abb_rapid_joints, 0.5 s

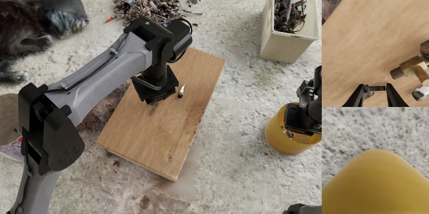R joints -15 90 55 -48 0 1, 274 -378 58, 11 -2 -99, -27 -96 -1, 9. L joints -42 130 127 -84 1 -67, 336 13 129, 2 -2 -100, 42 -91 3, 35. Camera 2 -3 723, 46 1 -89, 0 -100 -1
T_ROB_R: MoveAbsJ [-15.0,89.6,54.6,-47.6,0.2,0.5], vmax, fine, tool0;
T_ROB_R: g_MoveTo 8.7;
T_ROB_L: MoveAbsJ [-41.6,130.2,126.6,-84.2,0.7,-66.9], vmax, fine, tool0;
T_ROB_L: g_MoveTo 35.1;

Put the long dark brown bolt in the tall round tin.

T_ROB_R: MoveAbsJ [-15.0,91.6,54.4,-47.1,0.2,0.1], vmax, fine, tool0;
T_ROB_R: g_MoveTo 19.1;
T_ROB_L: g_MoveTo 24.7;
